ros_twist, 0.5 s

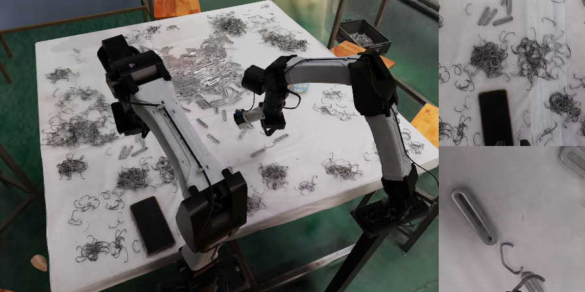R 361 -71 64, 3 -1 -100, 96 -28 3, 3. L 272 316 315, 47 -2 -88, -3 -100 1, 12. Camera -293 356 847, 62 -25 -74, -36 -93 0

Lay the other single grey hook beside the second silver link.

right_twist: {linear: {x: 0.033, y: -0.130, z: -0.015}, angular: {x: -0.04, y: -0.02, z: 0.45}}
right_gripper: {position: 0.001}
left_twist: {linear: {x: 0.000, y: 0.000, z: 0.000}, angular: {x: 0.00, y: 0.00, z: 0.00}}
left_gripper: {position: 0.013}
